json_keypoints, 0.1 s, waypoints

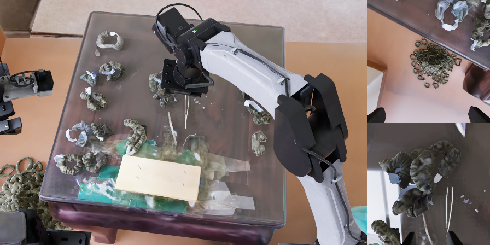R 367 28 81, 17 17 -97, 1 -98 -17, 34. L 252 372 159, 13 0 -99, -91 -39 -12, 92. Camera -88 -7 843, 44 3 -90, 5 -100 0
{"right": {"points": [346.3, 7.2, 197.0, 367.0, 54.6, 85.4, 367.4, 1.3, 76.0]}, "left": {"points": [236.8, 371.8, 277.5, 201.5, 350.4, 151.7, 303.3, 394.1, 165.3]}}

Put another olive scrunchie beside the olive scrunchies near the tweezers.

{"right": {"points": [349.3, 26.7, 201.0, 372.8, 73.7, 89.8, 372.4, 20.5, 80.4]}, "left": {"points": [236.1, 370.9, 277.4, 200.4, 349.9, 151.6, 302.6, 393.6, 165.2]}}
